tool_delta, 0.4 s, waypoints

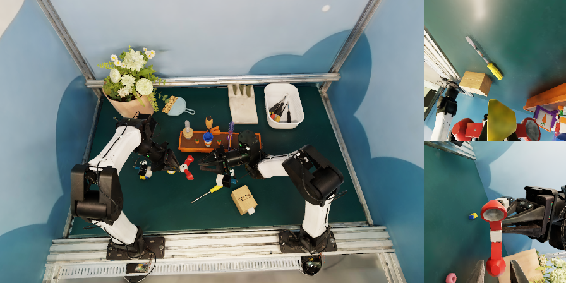R -30 791 349, -98 13 -18, -18 -93 32, 27. L -127 797 340, 63 76 -19, -7 30 95, 12. Camera 935, 1 87 49, 100 -1 0

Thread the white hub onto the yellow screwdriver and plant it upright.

R500458478535477543501 L520523500494509513488
